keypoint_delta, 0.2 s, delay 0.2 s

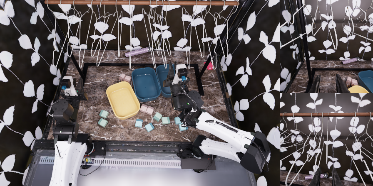R 144 550 451, -13 -30 95, 99 -1 13, 19. L -288 629 422, 0 -3 100, 100 0 0, 26. Camera 961, 0 87 49, 100 0 0

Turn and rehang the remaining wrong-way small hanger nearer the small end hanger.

R489497551505498500496498499 L498491502511499498502499500
